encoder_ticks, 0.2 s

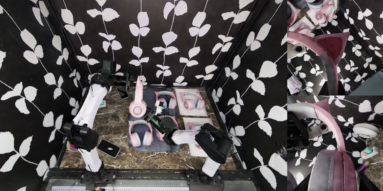R joints 50 102 43 71 0 73, 321 65 256, 65 73 21, 35 -4 -94, 65. L joints -12 104 116 -49 58 -106, 402 73 391, 22 -92 -33, 79 -3 62, 15. Camera -109 58 897, 64 -1 -77, 0 -100 2
2614,3212,2538,2859,2046,2876,65,1907,3237,3363,1496,2704,841,15

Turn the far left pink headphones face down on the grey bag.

2610,3230,2555,2855,2036,2879,65,1907,3237,3364,1496,2704,841,0
